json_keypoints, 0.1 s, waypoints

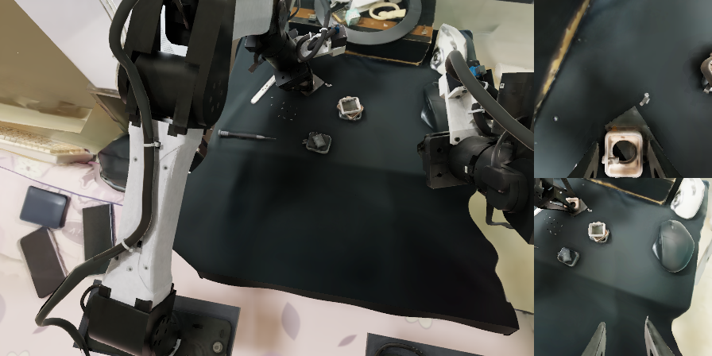R 321 -147 166, 54 21 -82, 32 -95 -4, 33. L 517 72 17, 16 -39 -91, -93 -37 -1, 42. Camera 60 6 681, 32 15 -94, 18 -98 -9
{"right": {"points": [256.5, -172.6, 264.2, 312.5, -121.9, 167.3, 329.2, -172.1, 165.2]}, "left": {"points": [498.0, 118.4, 126.4, 488.3, 60.4, 17.2, 546.4, 83.4, 17.7]}}

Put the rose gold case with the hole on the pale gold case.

{"right": {"points": [256.6, -172.0, 264.1, 312.3, -121.2, 166.9, 329.1, -172.0, 164.8]}, "left": {"points": [498.0, 118.7, 126.2, 495.4, 63.2, 17.3, 539.3, 80.6, 17.6]}}
